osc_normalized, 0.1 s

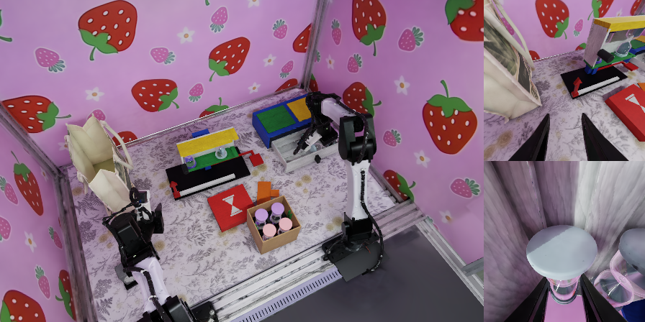R 387 -457 38, -12 -27 -96, 99 -2 -12, 42. L 345 268 163, 82 -39 -42, -43 -90 0, 45. Camera -185 196 1096, 50 -24 -83, -43 -90 -1

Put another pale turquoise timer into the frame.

[-0.001, 0.000, -0.003, 0.000, 0.000, 0.000, 0.14, 0.000, 0.000, 0.000, 0.000, 0.000, 0.000, 0.02]
